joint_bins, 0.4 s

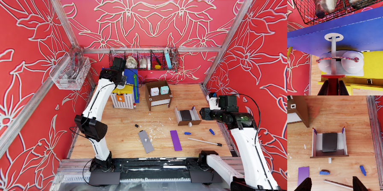R joints -1 51 67 -66 -2 -2, 228 -309 268, 64 0 -77, 0 -100 0, 59. L joints -18 103 120 -65 -25 6, 445 238 350, 71 22 -67, -7 -92 -38, 13. Camera -153 63 862, 66 0 -75, -1 -100 -1

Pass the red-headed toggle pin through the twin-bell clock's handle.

128 128 128 128 128 128 162 144 128 133 124 170 110 0
